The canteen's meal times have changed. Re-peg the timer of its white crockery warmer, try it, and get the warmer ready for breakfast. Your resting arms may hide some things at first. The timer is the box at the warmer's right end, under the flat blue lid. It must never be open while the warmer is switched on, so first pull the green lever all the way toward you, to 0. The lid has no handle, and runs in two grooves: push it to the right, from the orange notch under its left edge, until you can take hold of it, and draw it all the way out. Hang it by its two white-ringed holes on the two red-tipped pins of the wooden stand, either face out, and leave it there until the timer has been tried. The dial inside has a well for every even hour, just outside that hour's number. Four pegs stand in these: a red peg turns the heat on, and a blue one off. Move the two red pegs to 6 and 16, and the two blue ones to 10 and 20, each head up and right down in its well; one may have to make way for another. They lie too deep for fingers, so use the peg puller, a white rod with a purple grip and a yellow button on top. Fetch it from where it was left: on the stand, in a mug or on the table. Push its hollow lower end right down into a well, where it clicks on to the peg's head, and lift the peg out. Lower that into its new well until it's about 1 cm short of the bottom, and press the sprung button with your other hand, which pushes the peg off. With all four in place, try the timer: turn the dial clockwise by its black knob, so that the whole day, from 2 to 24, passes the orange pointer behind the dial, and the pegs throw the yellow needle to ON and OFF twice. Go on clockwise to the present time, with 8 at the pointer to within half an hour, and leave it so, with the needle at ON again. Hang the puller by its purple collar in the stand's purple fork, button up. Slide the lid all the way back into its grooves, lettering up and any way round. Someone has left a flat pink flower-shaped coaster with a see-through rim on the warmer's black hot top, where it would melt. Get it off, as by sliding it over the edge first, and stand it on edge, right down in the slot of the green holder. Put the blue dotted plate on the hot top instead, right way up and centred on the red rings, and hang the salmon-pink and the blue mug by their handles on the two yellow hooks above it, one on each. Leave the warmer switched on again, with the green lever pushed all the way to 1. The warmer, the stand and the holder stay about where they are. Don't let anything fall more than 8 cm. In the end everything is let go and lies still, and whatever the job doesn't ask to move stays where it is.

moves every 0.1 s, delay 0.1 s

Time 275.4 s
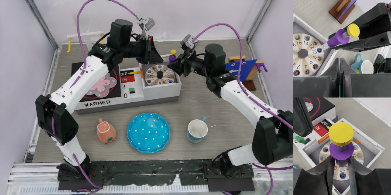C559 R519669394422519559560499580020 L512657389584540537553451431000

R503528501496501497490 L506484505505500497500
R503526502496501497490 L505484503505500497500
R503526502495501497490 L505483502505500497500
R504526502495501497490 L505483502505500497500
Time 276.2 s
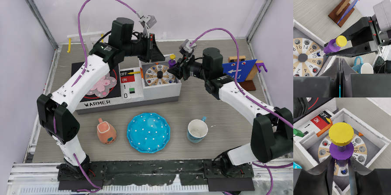C559 R520677394422524558560502580020 L513655390584538538553452430000

R502496502 L500495501
R501496501 L500497500
R500497501 L499498499
R500497501
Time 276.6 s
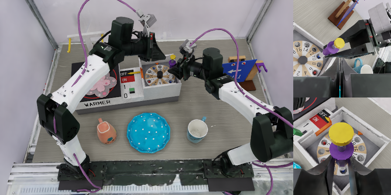C559 R520677394423524559561501580020 L513654390585536539552452429000

R500497501
R500497500
R500497500
R499497500
R499497500
R500499500502500500490
R500501499
R500506499
R500512498
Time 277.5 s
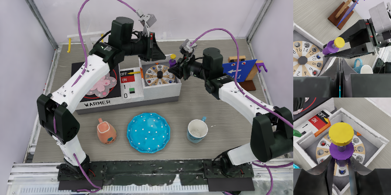C559 R520676395423523559561500579020 L513654390585536539552452429000

R500517498 L505504501
R500518498 L509507503
R500516499 L511509506
R500514499 L511510506
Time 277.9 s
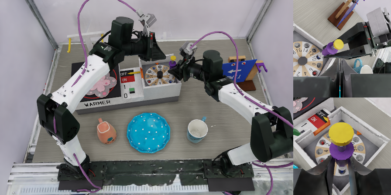C559 R520679394423522560561499579020 L514653390585535539552453429000

R500514500 L512513507
R500515499 L512516508
R500517499 L512516509
R500518499 L512516510
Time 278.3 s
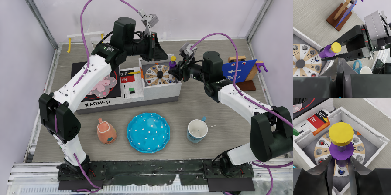C559 R520680394423521560561499579020 L516654391586535538551452428000

R500518499 L511516511
R500516499 L510515511
R500515499 L508512510
R500513499 L506509509
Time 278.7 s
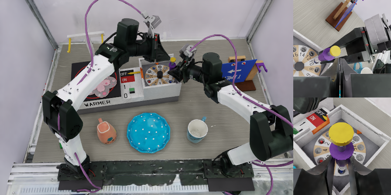C559 R520681394423521560561499579020 L518657392586535537550452428000

R500513499 L505508508
R500513499 L505507508
R500513498 L505507508
R500512498 L504507506
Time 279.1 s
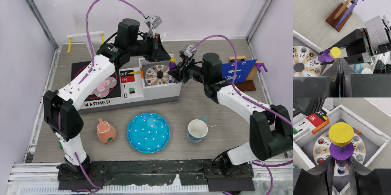C559 R520682394423521560561499579020 L519657392586535537551452428000

R500508498 L502506504
R500503499 L500502502
hold
hold
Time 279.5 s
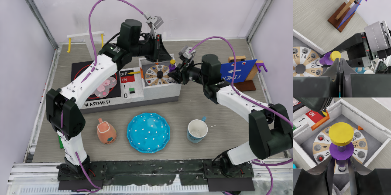C559 R520684394423523559561500579020 L519659394585536538552452429000

L505505502
L511511505
L512517505
L511522504
L505516502
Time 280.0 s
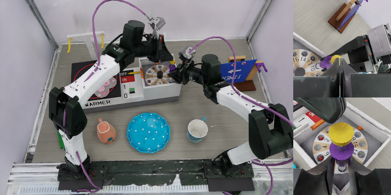C559 R520684394423523559561500579020 L523661395585536538552453429000

L501517500
L499519500
L499522499
L499518498
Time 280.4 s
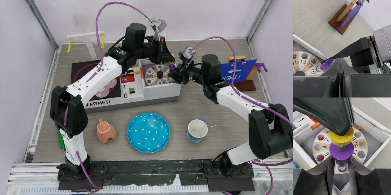C559 R521685394423523559561500579020 L523665395585535539552453429000

R500497500 L498516498
R499494501 L498518497
R499493501 L497522496497500503500
R499491501 L497523496497500503500
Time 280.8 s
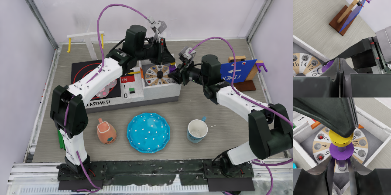C559 R521685394423524559561500579020 L524666396586533539551453428000

R499490501 L496521495497500503500
R499490501 L496519495497500503500
R499490501 L496518495497500503500
R499490501 L496516495496500503500
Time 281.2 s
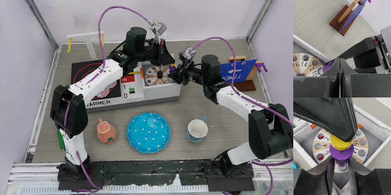C559 R521685394423524559561500579020 L524667396586532540551453428000

R499490501 L496516494496500503500
R499491501 L495517494496500504500
R499491501 L495516494496500504500
R499491501 L496514494495500504500
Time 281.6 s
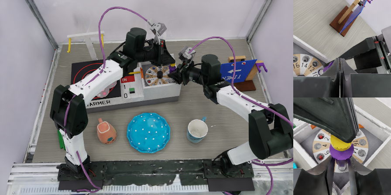C559 R521685394423525559561501579020 L524667397586531540551454427000

R499492501 L496514494495500504500
R500493501 L496514494495501504500
R500493501503500501490 L496514494495501504500
R500493501503500501490 L497514494495501504500
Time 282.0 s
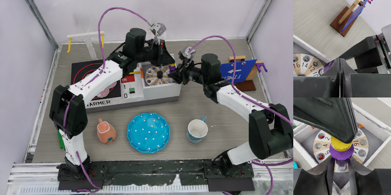C559 R521685394423525559561501579020 L524667396586531541551454427000

R499493501503500501490 L497513495496501504500
R499493501503500501490 L498512496496501503500
R500493501503500501490 L498512497496501503500
R500494502503501501490 L499512497497501503500
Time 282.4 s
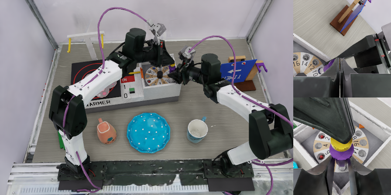C559 R521685394423525559561501579020 L523667396586532540551454428000

R500494502 L499511497497501503500
R499494501 L499511497497501503500
R501494502 L499511498497501503500
R501495502 L499511498497501502500
R501494502 L499511498497501502500
R500495502 L499511498497500502500
R500495502 L499511498497501502500
R501495502 L499511498497500502500
R501495501 L499511498497501503500
R500495501 L499511498497500502500
R499495501 L499511498497500502500
R499495501 L499511499497500502500
R500495502 L500511499497500502500
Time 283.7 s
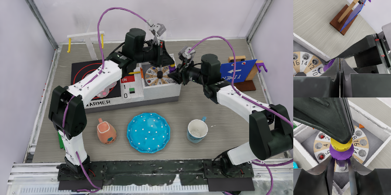C559 R520685393423525559561500579020 L523667395586532540551454428000

R500495502 L498496498497500502500
R500495502 L497481498497500502500
R500496502 L496477498497500502500
R500486501 L489465495
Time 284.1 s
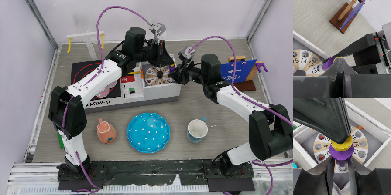C559 R520682394423522560561498579020 L522665394585536539553452430000

R500481500 L481457494
R498478498496500499490 L472457488
R496472498495500498490 L465454483504500497500
R494488493491498497490 L470446488510500493500
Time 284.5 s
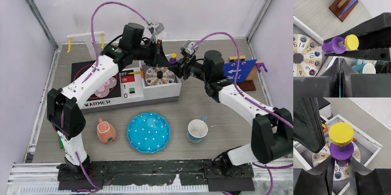C559 R520665396423509563563490577020 L515667389580549533558449436000

R484523488482499494490 L471439486515501489500
R471551483476498492490 L473440484518502487500
R465562481473498491490 L476446486518502487500
R462559487475499491490 L476449487519502487500
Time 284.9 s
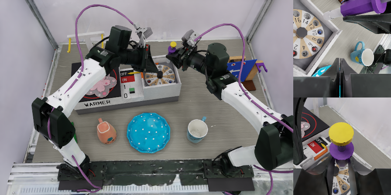C559 R514656392421503562561487578020 L503664380579552532559448439000

R463557496476501490490 L476448488519502487500
R466556503477502490490 L479451490519502487500
R467559507477502489490 L479449490520502487500
R472562509478502488490 L482450492520503488500
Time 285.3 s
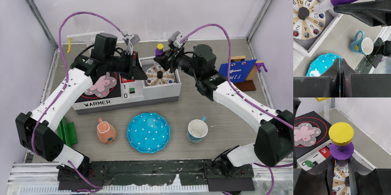C559 R503655391421504561561490579020 L493663372580551533559447439000

R475561510479502488490 L484453494519503488500
R477560508479501488490 L487454497519503489500
R484560504480500488490 L494457502519502489500
R489564501480499488490 L501457507519502490500
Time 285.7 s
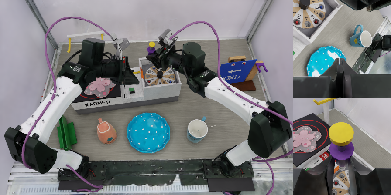C559 R497655395422504563562491578020 L487662367581549533558446439000

R493569499480499488490 L505457511519502490500
R494569498481499488490 L507456514519502490500
R494572498481499488490 L507456515519502490500
R494575497481499488490 L507456515519502490500
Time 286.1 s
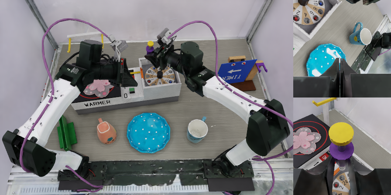C559 R496655396423504563563491577020 L486662365581549532557446438000

R494576496480498487490 L507457516519501490500
R494578496479498487490 L506458516519501491500
R494578495478498486490 L506463516518501492500
R495577495479498486490 L506471514515500493500
